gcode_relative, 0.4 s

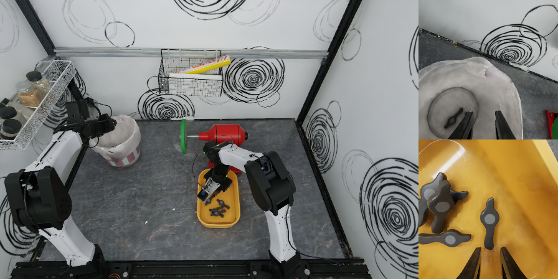R 296 -88 33, -17 16 -97, 62 79 2, 23. L 511 338 225, 78 -14 -61, 15 -90 40, 26. Camera -133 -55 883, 64 -1 -76, -1 -100 1

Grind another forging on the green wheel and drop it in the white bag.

T1 G91 G1 X-1.1 Y0.7 Z-2.9 A0.0 B0.0 C0.0 S23.7
T2 G91 G1 X0.0 Y0.0 Z0.0 A0.0 B0.0 C0.0 S26.5
